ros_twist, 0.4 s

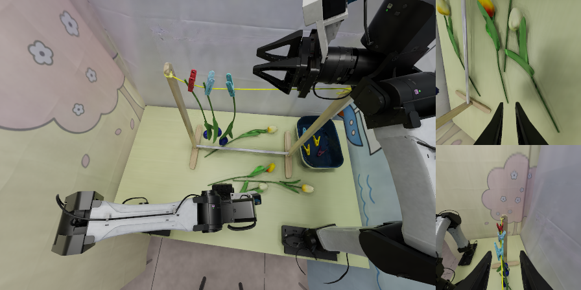R 327 -31 496, 11 99 -8, 99 -11 -2, 44. L 122 10 105, 41 -12 -91, -91 -17 -38, 21. Camera 58 9 730, 36 9 -93, 12 -99 -5

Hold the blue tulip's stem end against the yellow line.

right_twist: {linear: {x: 0.000, y: 0.000, z: 0.000}, angular: {x: 0.00, y: 0.00, z: 0.00}}
right_gripper: {position: 0.045}
left_twist: {linear: {x: -0.039, y: 0.002, z: -0.049}, angular: {x: -0.44, y: 0.24, z: 0.47}}
left_gripper: {position: 0.020}
